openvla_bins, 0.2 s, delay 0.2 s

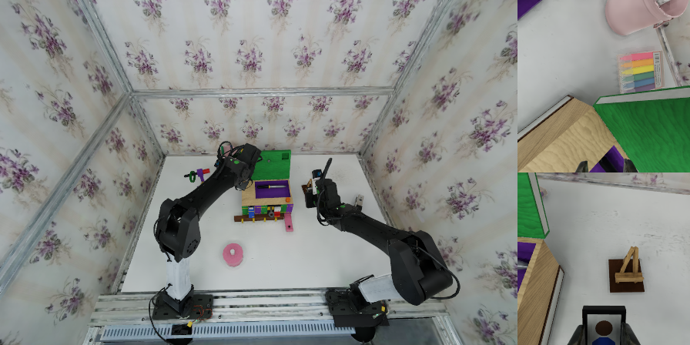R 225 82 905, -10 -23 97, 99 -12 7, 29. L -68 19 899, -6 9 99, 42 -90 11, 26. Camera 884, 0 -64 -77

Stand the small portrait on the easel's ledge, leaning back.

134 134 134 138 126 129 0 144 125 130 114 138 105 70
